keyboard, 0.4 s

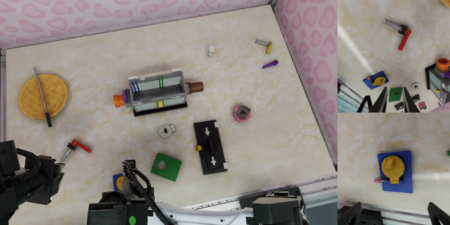R -123 690 -65, -28 95 14, 96 27 7, 93. L -285 591 12, 9 95 29, 13 -30 95, 22. Camera 767, 0 96 28, 100 0 0

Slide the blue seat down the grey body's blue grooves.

R> a14 f10 w6 k3 q3 l4 L> a7 r7 w5 i2 e1 j1
